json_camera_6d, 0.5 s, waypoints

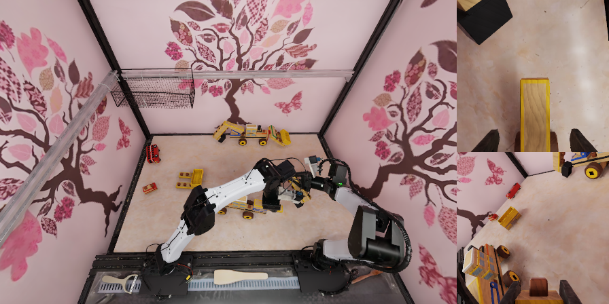R 290 111 843, -83 -20 52, 55 -14 82, 31. L 194 215 782, 30 63 72, -20 78 -60, 59. Camera 887, 0 -63 -77
{"right": {"position": [0.290, 0.111, 0.843], "rotation": [0.090, -0.971, -0.222, 0.549, -0.138, 0.824], "gripper": 0.031}, "left": {"position": [0.194, 0.215, 0.782], "rotation": [0.933, -0.031, -0.358, -0.203, 0.777, -0.596], "gripper": 0.059}}

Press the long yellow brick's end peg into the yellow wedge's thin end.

{"right": {"position": [0.309, 0.132, 0.835], "rotation": [-0.053, -0.873, -0.485, 0.627, -0.407, 0.664], "gripper": 0.018}, "left": {"position": [0.183, 0.218, 0.784], "rotation": [0.951, -0.021, -0.307, -0.184, 0.760, -0.623], "gripper": 0.060}}
